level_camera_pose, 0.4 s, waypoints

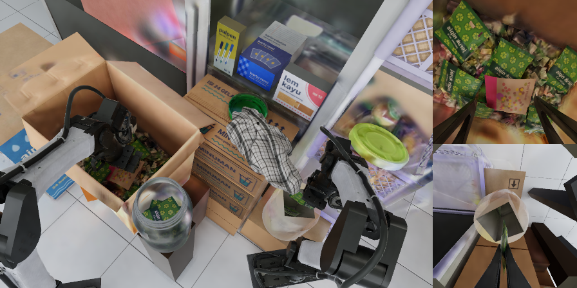R 347 834 319, 1 100 4, -52 4 -85, 5. L -213 803 408, 8 97 23, 94 0 -33, 91. Camera 1297, 7 86 51, 100 -8 0
R587709330501600504448504415005 L447701352508597523594500467091

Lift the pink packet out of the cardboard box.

R586714330504600502449504414000 L448703349494597523593514465092
